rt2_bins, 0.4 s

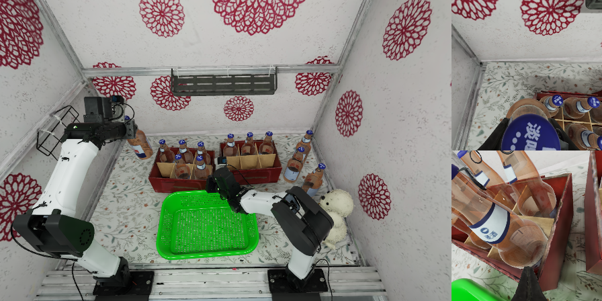R 368 10 135, 72 52 -46, 32 -84 -44, 0. L 451 301 354, 78 -1 -62, -1 -100 0, 42. Camera -128 -63 865, 67 0 -74, -1 -100 -1

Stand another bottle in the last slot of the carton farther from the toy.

0 128 128 128 128 128 128 255 118 97 128 129 132 110 255
